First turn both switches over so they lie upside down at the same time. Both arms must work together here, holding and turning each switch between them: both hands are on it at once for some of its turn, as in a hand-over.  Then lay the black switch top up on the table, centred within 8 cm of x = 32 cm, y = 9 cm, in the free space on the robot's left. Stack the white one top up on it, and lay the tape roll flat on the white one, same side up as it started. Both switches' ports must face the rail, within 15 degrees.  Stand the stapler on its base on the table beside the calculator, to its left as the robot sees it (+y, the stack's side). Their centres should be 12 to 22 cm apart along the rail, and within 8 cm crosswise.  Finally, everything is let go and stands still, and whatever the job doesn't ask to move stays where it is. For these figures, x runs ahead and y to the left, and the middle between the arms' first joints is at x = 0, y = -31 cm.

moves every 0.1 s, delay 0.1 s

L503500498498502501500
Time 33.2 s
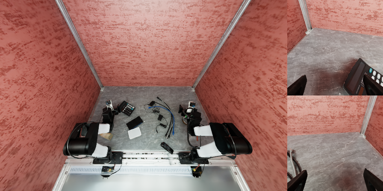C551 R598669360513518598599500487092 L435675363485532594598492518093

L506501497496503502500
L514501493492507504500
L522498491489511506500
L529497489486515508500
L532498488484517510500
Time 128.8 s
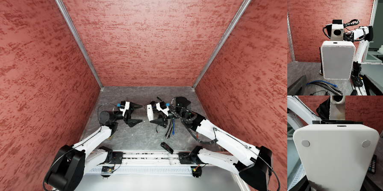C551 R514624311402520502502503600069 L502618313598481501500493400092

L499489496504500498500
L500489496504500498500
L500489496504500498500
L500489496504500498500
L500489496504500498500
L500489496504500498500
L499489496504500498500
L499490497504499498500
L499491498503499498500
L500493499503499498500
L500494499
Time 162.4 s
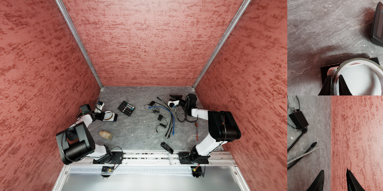C551 R566664378434526570502407537035 L414685348511578562599499484012

L498501502500500501514
L499499502501500501510
L499492500501501501529
L498485498501501501520
L498478494501501501512
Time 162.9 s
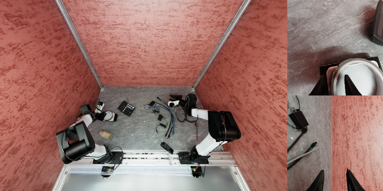C551 R566664378434526570502407537035 L415686348512578561599498484031

L498471491501502501500
L496464491503502502500
L495461490503501502500
L507465493501505503500
L519468498500510503500
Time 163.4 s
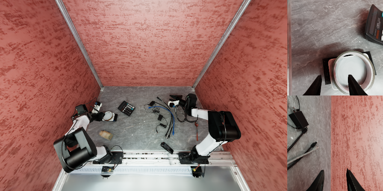C551 R566664378434526570502407537035 L414677343512578561599498484042

L532478506498515503500
L541486512497518503500
L540491513497518503500
L537493514497517504526
L536496515497516505526
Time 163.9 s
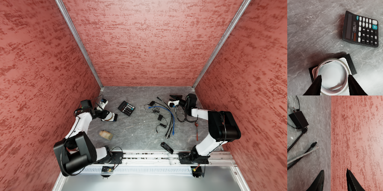C551 R566664378434526570502407537035 L427672345523579556593498464049

L534496516497516505513
L535496514497516506500
L535496513497516506500
L535497511497515506500
L536497508498515506500
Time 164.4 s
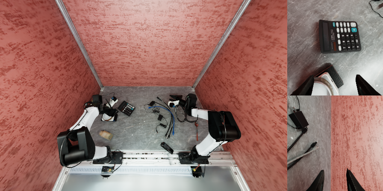C551 R566664378434526570502407537035 L444672349533582546582498443068

L537498506498515507500
L537498505498515507500
L538498503498516507500
L538499502499515507500
L539499500499516507500
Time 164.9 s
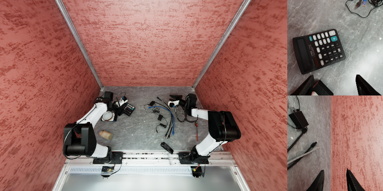C551 R566664378434526570502407537035 L461672350539585535568499427068

L540499498499516507500
L539499498499516507500
L539499496499515507500
L539499494499515507500
L539499491500516507500
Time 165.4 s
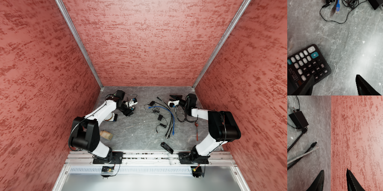C551 R566664378434526570502407537035 L478673348542588523549499413068

L538499490500516507500
L538499487500516507500
L537499485501516507500
L537499483501516508500
L524499489501511507500
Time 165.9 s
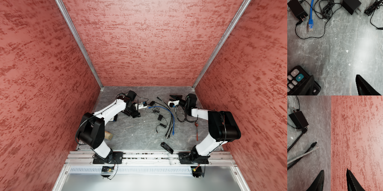C551 R566664378434526570502407537035 L495673341542590512528500404068

L523499488501510506500
L524499485501511506500
L531499481502513507500
L526498484502512506500
L525499484502512506500
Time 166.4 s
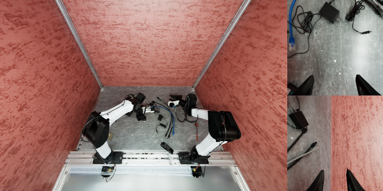C551 R566664378434526570502407537035 L508674334540592505511500401068

L524500483502512506500
L530500479502514507500
L524500482502511506500
L522501481502511506500
L520502479502512506500
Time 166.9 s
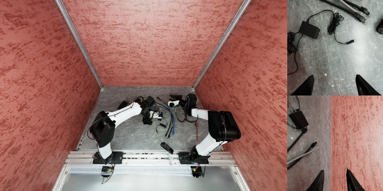C551 R566664378434526570502407537035 L519674325537593498494500400068

L525503474503514507500
L520502479503511506500
L517502477503511506500
L516503476503511506500
L520504471503514506500
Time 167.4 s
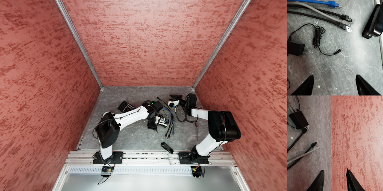C551 R566664378434526570502407537035 L528675315532594493479500402068

L516504477503511505500
L515504475503511505500
L514505474504511505500
L518506469505513505500
L515505474504511505500
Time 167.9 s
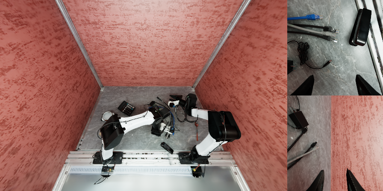C551 R566664378434526570502407537035 L534677305528595490466500406068

L515505474504512505500
L515504476504511505500
L515504475505512505500
L512504476504510505500
L509504480504509504500
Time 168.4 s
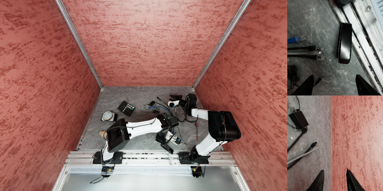C551 R566664378434526570502407537035 L542680291523597487449500414068

L507503486504507504500
L507502489504506504500
L506502490504506503500
L504502491504505503500
L503502492503505503500
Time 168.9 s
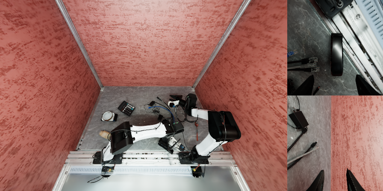C551 R566664378434526570502407537035 L545681285520597486443500418068

L504501493503504503500
L504501494503504503500
L504501493503504503500
L502501495504504503500
L501501497504503503500
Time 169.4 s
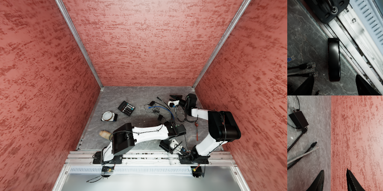C551 R566664378434526570502407537035 L547682281519597485439499421068

L499500499503502503500
L499500501503501503500
L499500501503501502500
L499500501503501502500
L499500501503501502500
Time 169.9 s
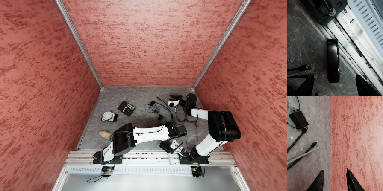C551 R566664378434526570502407537035 L547682281518597485439499421068

L502509504504499502500
L504517506505496502500
L505528504505496502500
L504537501504497503500
L503538498504498503500
L503534496503499503500
L503527497503499502500
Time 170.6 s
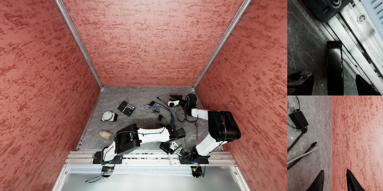C551 R566664378434526570502407537035 L548692281517598487440499420068

L503523498503499502500
L501519498503499502500
L498516498503499503500
L497512498503499503460
L497508499503499503460
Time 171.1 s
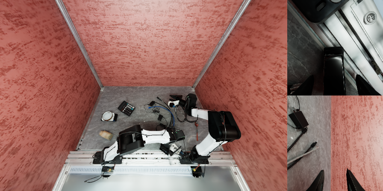C551 R566664378434526570502407537035 L549698280517598487440499420058

L497507500503500503468
L497507499503500503487
L496508499503500504490
L496508499503500504490
L496508499503500504490
L496501499503500503490
L497494500503500503490
L497476500502500503490
L497459501502500502490
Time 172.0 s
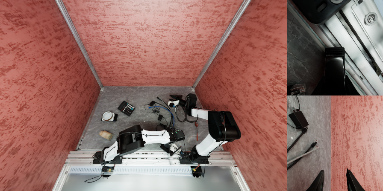C551 R566664378434526570502407537035 L549698280516598487441499420027

L493447506502497501490
L487442511502495499490
L475448518502491499490
L468455525502488499490
L468468525502488499490
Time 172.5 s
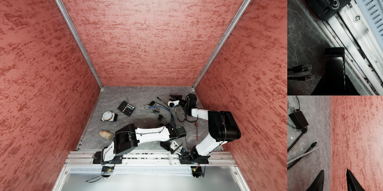C551 R566664378434526570502407537035 L546684282516598487444499417027

L463481523502487501490
L463488522502487501490
L462489525502486501490
L474487523503488499490
L476485525504488497490
